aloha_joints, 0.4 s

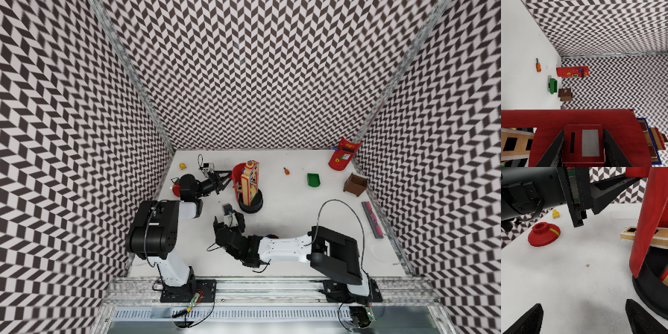R joints 75 121 74 18 45 29, 253 179 102, 84 41 -36, 39 -91 -12, 79. L joints -1 103 40 66 59 -90, 406 162 183, 52 -86 2, -4 0 100, 33. Camera -44 66 797, 63 1 -78, 0 -100 -1
[-0.010, 1.794, 0.701, 1.149, 1.026, -1.572, 0.36, 1.306, 2.118, 1.288, 0.318, 0.793, 0.509, 0.87]

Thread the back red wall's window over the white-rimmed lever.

[-0.015, 1.700, 0.755, 0.971, 1.013, -1.571, 0.00, 1.306, 2.118, 1.288, 0.318, 0.793, 0.509, 0.88]
